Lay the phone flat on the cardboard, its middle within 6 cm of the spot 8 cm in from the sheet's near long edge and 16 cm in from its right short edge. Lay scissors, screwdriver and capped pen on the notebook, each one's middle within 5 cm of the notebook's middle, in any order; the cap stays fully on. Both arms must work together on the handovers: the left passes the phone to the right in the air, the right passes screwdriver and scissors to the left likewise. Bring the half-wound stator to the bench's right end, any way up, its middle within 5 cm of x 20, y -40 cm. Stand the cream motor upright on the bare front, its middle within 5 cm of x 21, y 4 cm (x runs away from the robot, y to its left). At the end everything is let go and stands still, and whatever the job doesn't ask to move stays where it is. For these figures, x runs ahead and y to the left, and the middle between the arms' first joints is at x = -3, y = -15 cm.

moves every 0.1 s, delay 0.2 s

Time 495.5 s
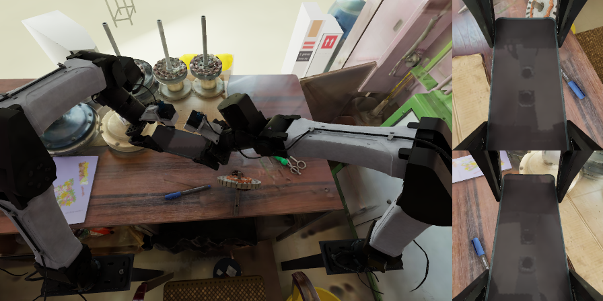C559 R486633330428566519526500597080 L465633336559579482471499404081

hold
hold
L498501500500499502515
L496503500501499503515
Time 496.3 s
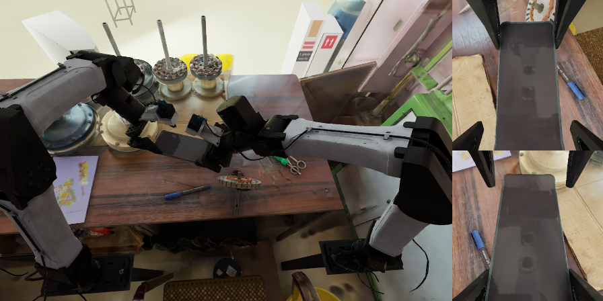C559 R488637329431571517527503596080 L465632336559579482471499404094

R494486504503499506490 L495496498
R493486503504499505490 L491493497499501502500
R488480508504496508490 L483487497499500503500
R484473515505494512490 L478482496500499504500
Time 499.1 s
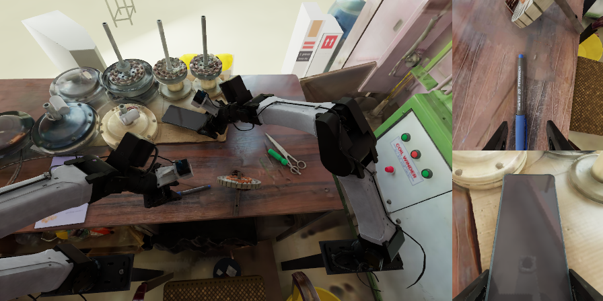C559 R485655368429567522530501595080 L473651304555583512528495404043

R499502498 L499499507505498501500
R499502499 L499499507505498501500
R499502499 L499499507505498501500
R499502499 L499499507505498501500
R499502499 L499499507505498501500
R499501499 L499499507505498501500
L499499507505498501500
R497507496500497502490 L499505512507496502500
R495514495500495504490 L498511518510494504500
R496518494500495503516 L504520518509495504500
R496519494500495503516 L509528514506497503500
R497510496501496503512 L512529512504498502500
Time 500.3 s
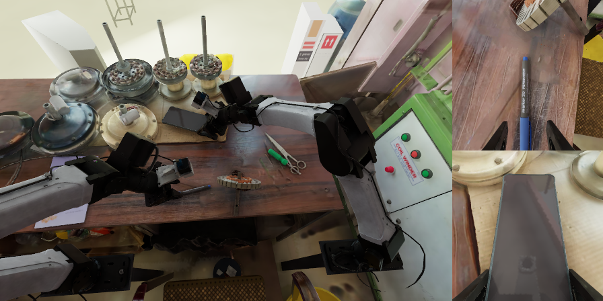C559 R485659368429568520529502596082 L474653307554583516529499404043

R499509496501497502500 L512526512505498501500
R502510497500499500500 L510520511506497501500
R505510499499501498500 L507516510506497501500
R509508495498500497500 L503511508505497501500
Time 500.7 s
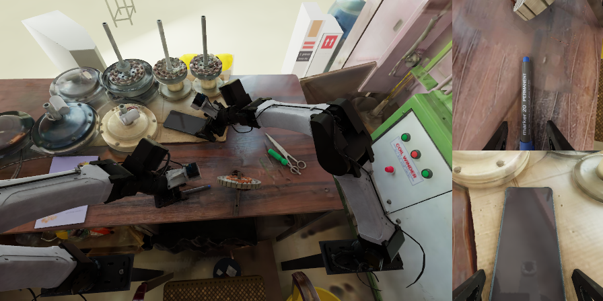C559 R483658369426564521528501596094 L478662307553584514527498404043

R513506491496500496500 L499510506503497502500
R518498488496498496500 L496510503502497503460
R523487485495497497500 L495510501501497504460
R530471485496498497500 L496505499500498503480
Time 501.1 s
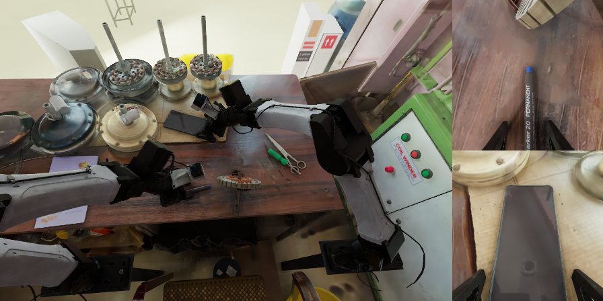C559 R485660367428566520528502596094 L480662309555582516527501404021

R535459486497500496500 L497499497500500502492
R550460486496506488500 L497499497500500502492
R564467485495511480500 L497499498500500502492
R578469479490515474500 L496493497500501501492
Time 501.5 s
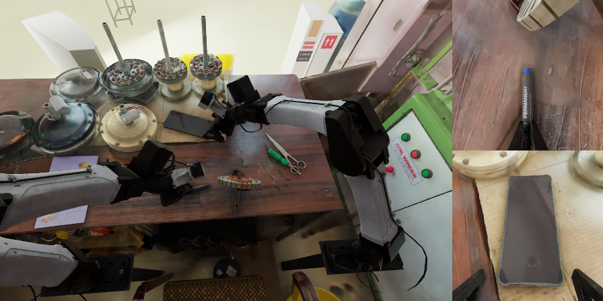C559 R493650365430569519530504595094 L480662309555582516527500404010

R586469473486517471500 L495486496500502500492
R590470466483518469460 L489476495
R590468463482518469460 L485467498501500499492
R585476463482517471460 L469469501501491500492
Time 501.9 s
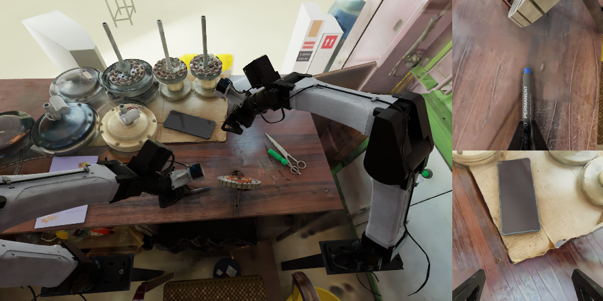C559 R514638362451584523545503589076 L479660306555583511525496403010

R582486462483517471476 L456477500500484503492
R574514460482517471486 L437490502500472506492
R567536457481517471500 L423502503499463509492
R553551460483515474500 L416508503498457509492
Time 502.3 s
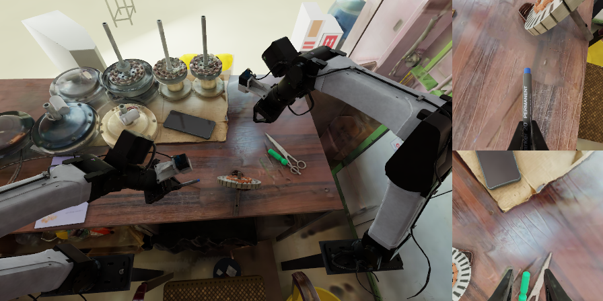C559 R535631355476596517560501580032 L469648308555581520537498407010

R544558464484513477500 L416507504499456507492
R529542475489508484500 L418505503499456505492
R519531482492505489500 L420505503499457504492
R512520487494502493500 L421505502499457504492
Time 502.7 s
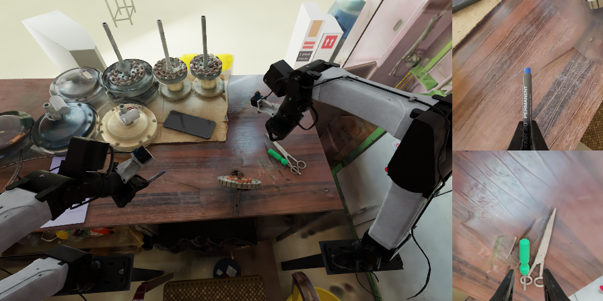C559 R547645346498600504570498571032 L443648310539583541574499432010

R510513489496501494500 L421505502499458503492
R505507488495499497500 L418499508502458504492
R502505486494498499500 L415493515506458505492
R502505486494498499500 L421493515506462506492
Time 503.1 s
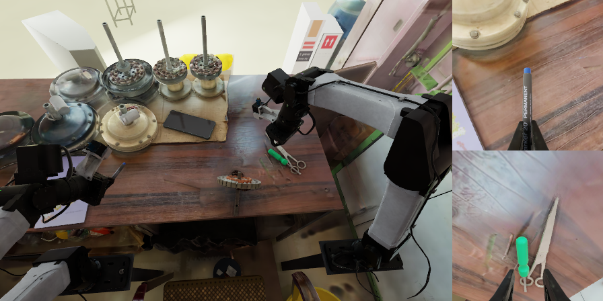C559 R548648346500600504572497570032 L418648311517583553596498472010

R503505487494498498500 L425493517507466507492
R504505487495498498500 L442505512505475506492
R504505488495498498500 L456516508504483506492
R504505488495498498500 L475520507505493505492
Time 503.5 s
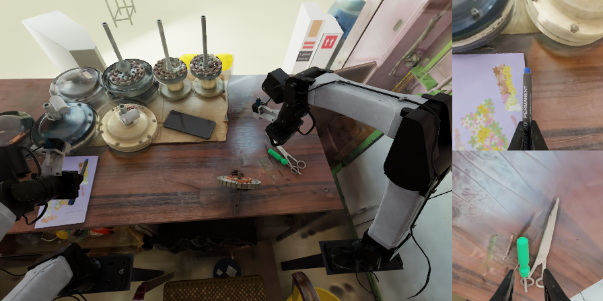C559 R547648345500600503572498570032 L398649313497583555600498507010

R504505488495498498500 L487523506505500503492
R504505488495498498500 L493516505505502502492
R504505488495498498500 L495509506505502503492
R505505488495498497500 L495502505504501504492
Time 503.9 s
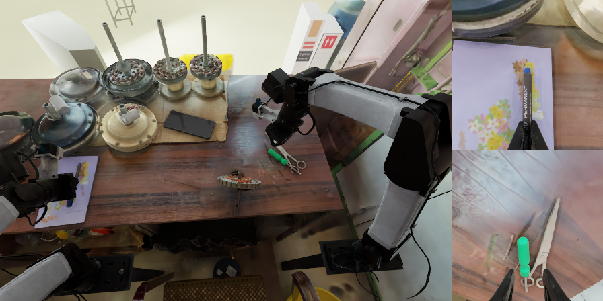C559 R547648345499600503572498570032 L394657313497583555599496511010

R505505488495498497500 L495501504503500504492
R504505489496498498500 L493502500500498504492
R504505489496498498500 L492503497498497504492
R504505490496498498500 L492503497498497504492
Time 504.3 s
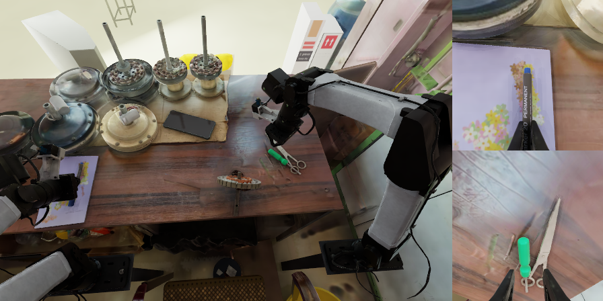C559 R547648345499600503572499570032 L394657314498582558599496510010

R505505490496498498500 L492503497498497504492
R505505490496498498500 L492502498499497505492
R505505490496499498500 L491502498499497505492
R505505490496499498500 L491501499499497505492
